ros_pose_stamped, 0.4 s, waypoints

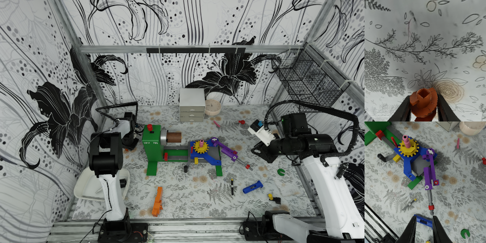R 240 -239 272, 43 37 -83, 65 -76 0, 24. L 408 364 20, 7 24 -97, -31 -92 -25, 31. Camera -125 60 884, 64 -1 -77, -1 -100 0
right_pose: {position: {x: 0.2400, y: -0.2390, z: 0.2716}, orientation: {x: -0.896, y: -0.332, z: -0.276, w: 0.104}}
right_gripper: {position: 0.0241}
left_pose: {position: {x: 0.4085, y: 0.3636, z: 0.0200}, orientation: {x: -0.979, y: 0.161, z: -0.013, w: 0.127}}
left_gripper: {position: 0.0314}

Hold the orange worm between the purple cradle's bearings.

right_pose: {position: {x: 0.2399, y: -0.2388, z: 0.2717}, orientation: {x: -0.895, y: -0.334, z: -0.277, w: 0.102}}
right_gripper: {position: 0.0231}
left_pose: {position: {x: 0.4106, y: 0.3632, z: 0.0585}, orientation: {x: -0.979, y: 0.161, z: -0.017, w: 0.126}}
left_gripper: {position: 0.0167}
